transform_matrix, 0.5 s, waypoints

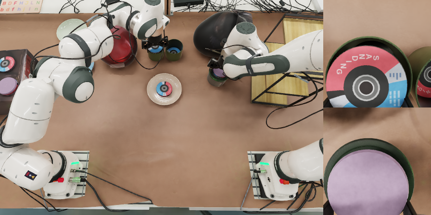R 473 -276 99, 0 1 -100, -40 -91 0, 89. L 638 72 83, 2 1 -100, 11 -99 0, 87. Camera -37 23 1038, 32 1 -95, 0 -100 -2
right matrix: 0.915 -0.404 -0.005 0.473 -0.404 -0.915 0.006 -0.276 -0.007 -0.003 -1.000 0.099; gripper: 0.089
left matrix: 0.994 0.107 0.023 0.638 0.107 -0.994 0.005 0.072 0.023 -0.003 -1.000 0.083; gripper: 0.087

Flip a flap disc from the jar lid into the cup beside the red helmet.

right matrix: 0.912 -0.409 -0.006 0.473 -0.409 -0.913 0.002 -0.276 -0.007 0.001 -1.000 0.101
left matrix: 0.994 0.105 0.034 0.643 0.105 -0.994 0.006 0.071 0.034 -0.003 -0.999 0.085; gripper: 0.089
